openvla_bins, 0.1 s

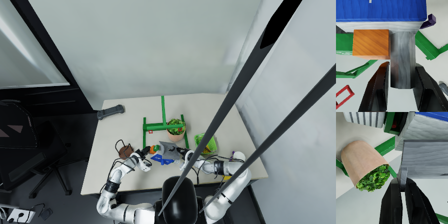R 63 212 886, -56 -18 81, -77 -23 -59, 5. L -116 209 868, 46 -32 83, -63 54 56, 24. Camera 1023, -1 -62 -78

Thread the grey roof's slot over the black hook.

128 129 127 123 132 132 0 128 128 128 128 128 128 0
